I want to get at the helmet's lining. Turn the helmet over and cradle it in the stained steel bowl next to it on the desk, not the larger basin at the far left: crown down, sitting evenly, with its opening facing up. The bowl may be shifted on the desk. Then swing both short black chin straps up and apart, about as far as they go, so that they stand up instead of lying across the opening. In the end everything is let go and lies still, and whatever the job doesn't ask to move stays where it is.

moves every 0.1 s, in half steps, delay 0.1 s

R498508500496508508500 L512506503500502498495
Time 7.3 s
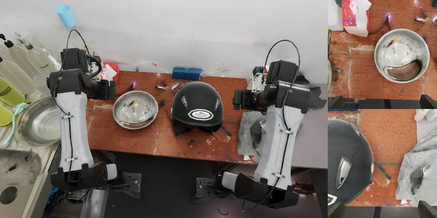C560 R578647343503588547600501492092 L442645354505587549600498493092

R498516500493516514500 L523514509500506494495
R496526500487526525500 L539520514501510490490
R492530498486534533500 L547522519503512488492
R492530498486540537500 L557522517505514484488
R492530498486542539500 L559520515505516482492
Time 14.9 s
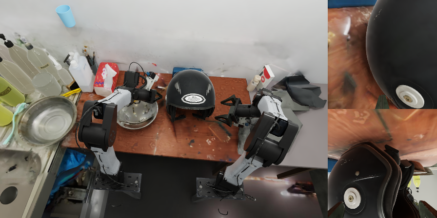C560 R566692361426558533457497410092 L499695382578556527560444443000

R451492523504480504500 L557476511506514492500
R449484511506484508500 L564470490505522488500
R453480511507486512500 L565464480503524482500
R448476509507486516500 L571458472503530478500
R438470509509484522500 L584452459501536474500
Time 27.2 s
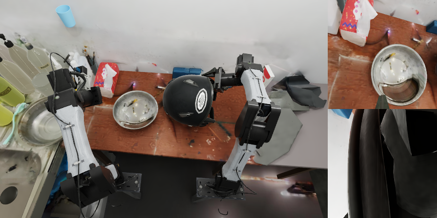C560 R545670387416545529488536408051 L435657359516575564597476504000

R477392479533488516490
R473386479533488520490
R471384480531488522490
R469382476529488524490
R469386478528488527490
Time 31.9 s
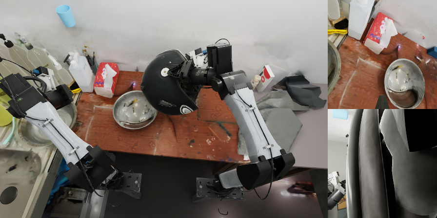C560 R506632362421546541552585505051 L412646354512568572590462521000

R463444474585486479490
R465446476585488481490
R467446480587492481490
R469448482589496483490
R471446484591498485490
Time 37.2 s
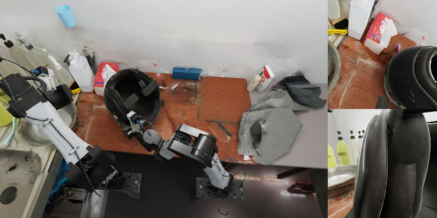C560 R453682348430488570570507571050 L412646354512568572590462521000

R492528500508502492490
R496526498506502492490
R496526498506502492514
R496526498506502492512
R496526498506502492511
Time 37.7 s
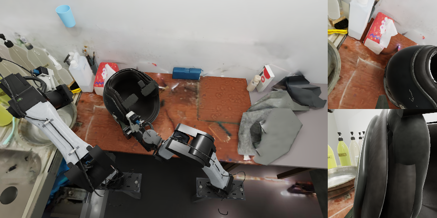C560 R452680349430484569569507572056 L412646354512568572590462521000

R504556498497504482500
R508564500495506480500
R508564500495506480500
R506564498495506480520
R504564496495506480520
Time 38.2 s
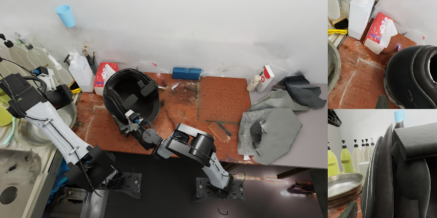C560 R451677348429481568568508573066 L412646354512568572590462521000

R519560485491504476510
R535556478486502473500
R560544463480498469500
R577534452476496469500
R562538465481498477500
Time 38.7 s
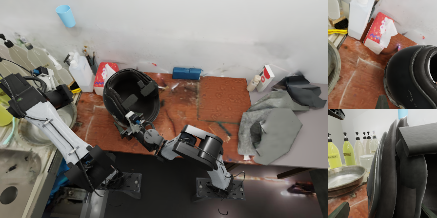C560 R455677344426491567566505575081 L412646354512568572590462521000

R564542464481498479500
R572562460476498469500
R564564468480500473500
R570538492487502483487
R579548514485504479487
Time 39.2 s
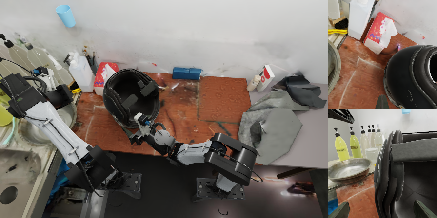C560 R464672336422499562562508578078 L412646354512568572590462521000

R569562514485504477493
R562550527489506483485
R552562531489504481486
R554568539489506479493
R543568526489506481500
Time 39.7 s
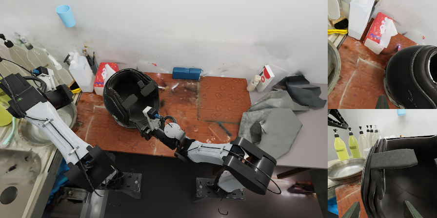C560 R473668341421502562562509578055 L412646354512568572590462521000

R535568522489504481495
R533568522491504482495
R533566524491506482500
R531564522491506482500
R527564521491508482500
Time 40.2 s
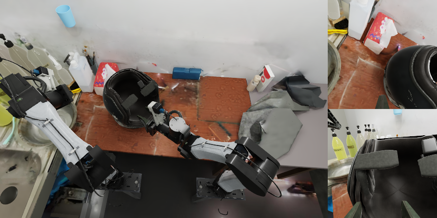C560 R477668345421503561561509579050 L412646354512568572590462521000

R527562523491508482500
R527558523491508484500
R527556523493508484500
R521554517493508484500
R519556513493508484500
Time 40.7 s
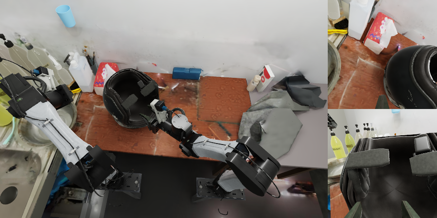C560 R479668347420504560561510579050 L412646354512568572590462521000

R517554513493508484500
R517554513493510484500
R517554513493510484500
R519552515493510486500
R519552515493510486500
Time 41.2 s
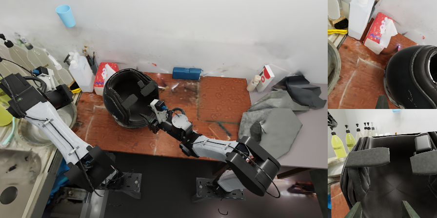C560 R479669347420505560560510579050 L412646354512568572590462521000

R517552515493510486500
R517552513493510486500
R517552513493510484500
R517552515493510484500
R517552513495510486500
R517548513495510486500
R517550513495510486500
R517550513495510486500
R517550513495510486500
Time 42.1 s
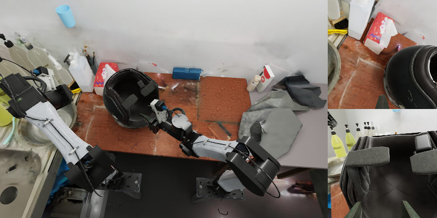C560 R479669347420505560560510579050 L412646354512568572590462521000

R517550513495510486500
R517550513495510486500
R517550513495510486500
R517550513493510486500
R515548511493508488500
R512542505493506490500
R510538503493506490500
R510538501493504490500
